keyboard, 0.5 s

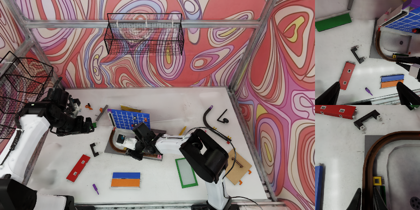R -147 830 385, -69 72 10, 15 1 99, 16. L -326 662 403, 18 95 27, 98 -19 0, 86. Camera 872, 0 77 64, 100 0 0

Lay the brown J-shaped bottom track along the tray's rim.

R> d2 r2 w7 x16
